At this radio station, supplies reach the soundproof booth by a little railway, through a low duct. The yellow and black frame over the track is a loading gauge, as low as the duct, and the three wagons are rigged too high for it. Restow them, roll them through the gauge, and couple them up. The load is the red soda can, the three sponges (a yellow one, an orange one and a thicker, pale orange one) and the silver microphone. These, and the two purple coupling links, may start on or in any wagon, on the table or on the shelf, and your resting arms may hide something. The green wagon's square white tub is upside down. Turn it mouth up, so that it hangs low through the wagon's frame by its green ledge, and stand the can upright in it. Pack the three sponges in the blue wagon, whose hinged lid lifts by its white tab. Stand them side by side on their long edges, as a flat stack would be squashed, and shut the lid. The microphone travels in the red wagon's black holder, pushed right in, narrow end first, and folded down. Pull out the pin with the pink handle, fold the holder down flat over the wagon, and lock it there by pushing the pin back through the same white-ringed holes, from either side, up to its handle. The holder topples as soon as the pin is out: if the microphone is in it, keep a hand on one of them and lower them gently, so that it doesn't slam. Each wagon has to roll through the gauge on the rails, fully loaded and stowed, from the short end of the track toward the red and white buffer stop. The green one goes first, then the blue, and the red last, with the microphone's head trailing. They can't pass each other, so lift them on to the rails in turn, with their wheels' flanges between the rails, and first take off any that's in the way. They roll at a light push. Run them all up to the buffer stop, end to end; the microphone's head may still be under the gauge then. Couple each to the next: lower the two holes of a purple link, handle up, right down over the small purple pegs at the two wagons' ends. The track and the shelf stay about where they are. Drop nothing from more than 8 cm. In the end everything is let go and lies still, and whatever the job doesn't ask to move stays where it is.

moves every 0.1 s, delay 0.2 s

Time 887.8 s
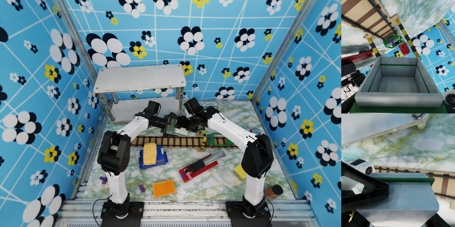C550 R513681378458587526590543501075 L512680372592540500521453586092

L501494500
L500496500
L500496500
L500496500
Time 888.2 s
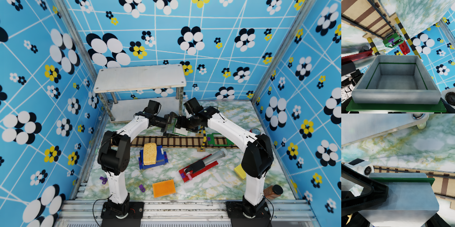C550 R513681378458587526590543501075 L512679372592540499521452585092

L500497500
L500497500
L500497500
L500497500
L500497500
L500498500
L500498500
L500498500
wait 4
L500500500500500500474
L500500500500500500474
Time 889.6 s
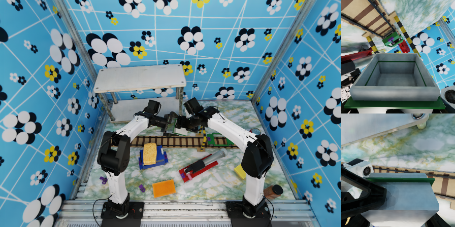C550 R513681378458587526590543501075 L512678372592540499521452585092

L500500500500500500486
L500500500499500500492
L500500500499500500492
L500500500499500500492
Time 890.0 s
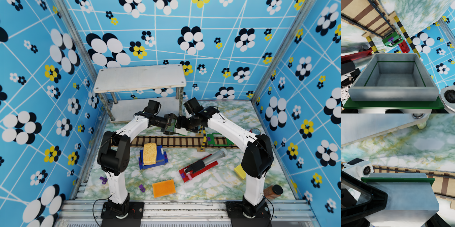C550 R513681378458587526590544501075 L512678372592540499521452585074

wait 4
R500500500500500500521
R500500500500500500521
R500500500500500500514
L500502500
L500502500
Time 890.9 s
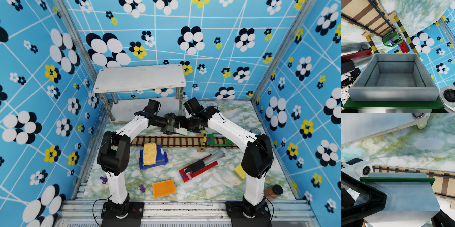C550 R513681377458587526590544501094 L512678372592540500521452585074

L500502500
R503503496499500498500 L500503500
R505505492497499497500 L500503500
R511493486495500498500 L498507498503501502490
R516481480494501499500 L495512496507503505490
R517465478491506504500 L495512497517508509490
R517452479489510510500 L495511499526512514490
R517456485482518516500 L496508503534514517490
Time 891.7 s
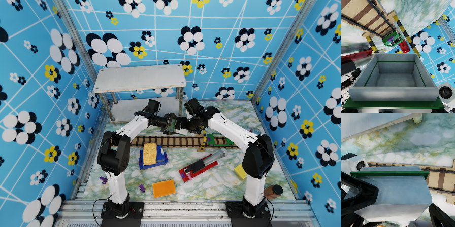C550 R516679374460589522591542498094 L512679371591541498525448582074

R517468488475523518500 L499505505540517519490
R516480490469527520500 L499507505542518521490
R515485490467528521500 L497507505544518522490
R513487491466527521500 L496504506546518522490
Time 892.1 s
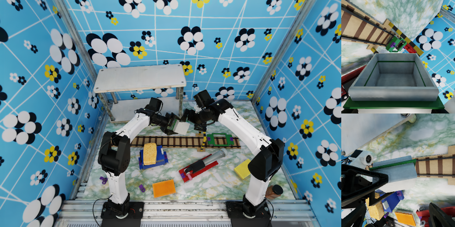C550 R523666374450584519580554472094 L512679371585553500544430556074

R511485491467526521500 L495499507547518522490
R512485494473523519500 L495494508549519521490
R514488495476521516500 L495493509549519521490
R509492494483513511500 L495495509549518521490
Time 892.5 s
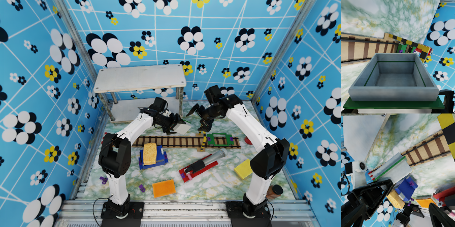C550 R530663375439578513556554438094 L513681371575565508564425516074

R503494491489507507500 L495497510549518522490
R498496489493502504500 L496496511550518522490
R498497489495501503500 L497492513551518521490
R498498490495500503500 L497489514552517520490
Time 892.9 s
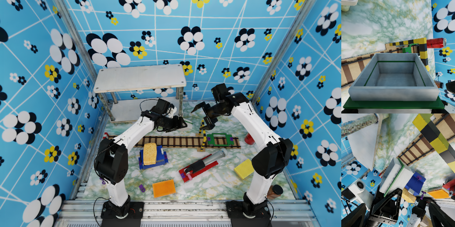C550 R534662377435575513544551426094 L512681370567572521574439473074

R498498490496500502500 L498487515552517520490
R499500492496499502500 L499484515553517519490
R500501494497499501500 L500482516554517519490
R500502496 L500481515553516518490
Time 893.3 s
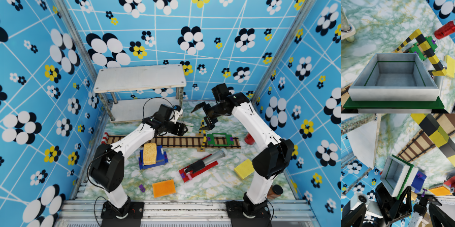C550 R533661375433574511542550425094 L512682370561571537573470438074

R500502499 L500479514553516517490
L500478513552515516490
L500477512550514515490
L499482509542511513490
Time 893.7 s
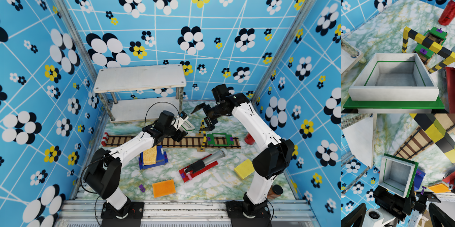C550 R533662374433573509543549424094 L512682370559563551558510419074

L497488506535508511490
L496488507526504506490
L497485508519500503490
L498481510515498500490
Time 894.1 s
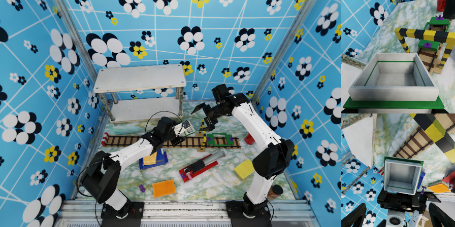C550 R533662374433573509543549424094 L512684370560556558543538418074

L498480510513497499490
L497483509511496499490
L497484508510496499490
L497486507508496498490
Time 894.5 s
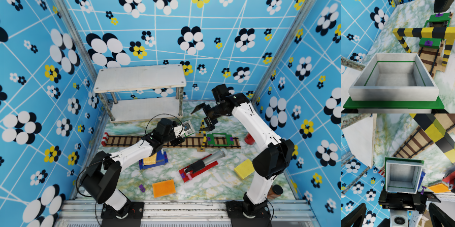C550 R533662374433573509543549424094 L512683371560553560541544420074

L498490505506497499490
L499495504503498499490
L500499502
hold
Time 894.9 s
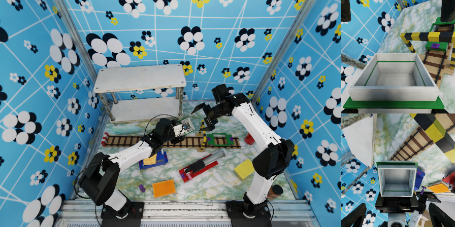C550 R533662374433573509543549424094 L512679372559548565544549424074

hold
L500502499
L500502499
L500502499
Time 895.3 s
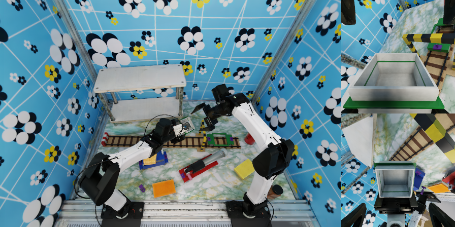C550 R533661374433573509543549424094 L512679372559547566544549425074

hold
hold
L500502499
hold
L500502500
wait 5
R491507506502501500500
R483513512503502501500
R477523512
R475533508498501500500
R480533504496501499500
R485527503496501499500
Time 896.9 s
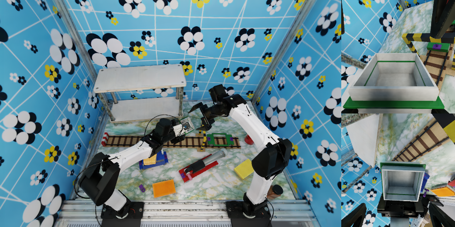C550 R527665376432572511543552426094 L511679372559548565544549425074

R492517501498502499500
R497511501
R499509500
R500508499
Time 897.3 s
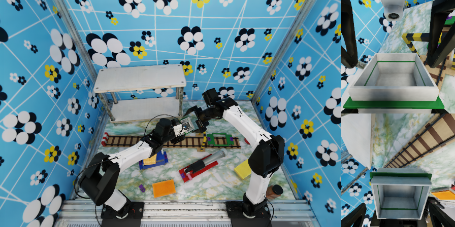C550 R524670377432573509544551426094 L511679372559548565544549425074

R500508498
R500508498498502499500
R500505498
hold
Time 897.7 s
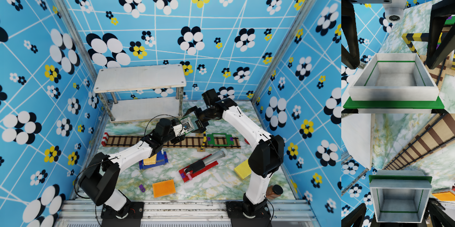C550 R524672377433573510543550425094 L511679372559548565544549425074

hold
hold
R500498499
R500498499
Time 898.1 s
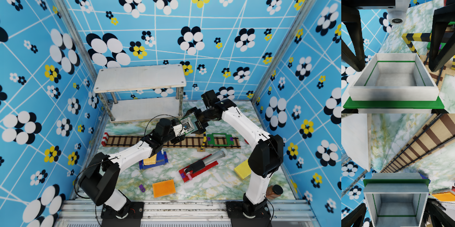C550 R524672377433574510543549424094 L511679372559548565544549425074

R500498499
R500498499
R500498499
R500497500
R500497500
R500497500
R500497500
R500498500
R500498500
R500498500
R500498500
R500498500
R500498500
R500498500500500500472
R500498500500500500472
R500498500500500500486
R500499499500500500493
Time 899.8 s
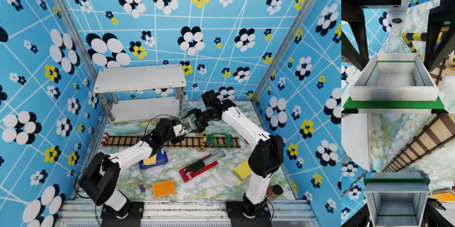C550 R524672377433574510543549424075 L512680372559548565544548424074

R500499499500500500493
R500499500500500500493
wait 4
L500499500501500500520
L500499500500500500520
L500500500500500500514
